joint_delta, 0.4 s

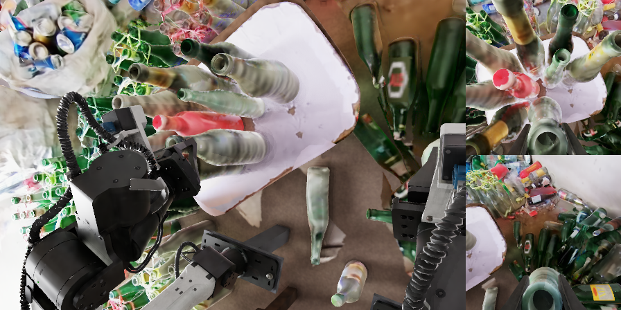R joints 7 65 65 -41 -1 -1, 331 -153 259, 75 12 -65, 16 -99 0, 30. L joints -15 70 82 -74 -23 -35, 272 198 272, 52 27 -81, 45 -89 -2, 32. Camera 346 -132 694, -13 49 -86, 16 -85 -50

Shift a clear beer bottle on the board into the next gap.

R500500500500500500494 L502496499510501504468
